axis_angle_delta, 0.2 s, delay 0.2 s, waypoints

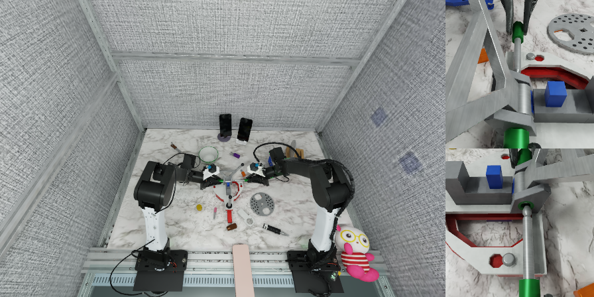R 353 -74 47, -3 82 -57, 100 4 1, 13. L 345 81 45, 4 -92 -39, -100 -4 0, 17. Camera -100 82 882, 62 -2 -79, 0 -100 2

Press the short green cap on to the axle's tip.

right position: -0.2 0.6 0.0; rotation: 0.30 0.18 0.94 0.2; gripper: 0.0
left position: 0.0 0.0 0.0; rotation: -0.66 -0.73 0.17 0.2; gripper: 0.0
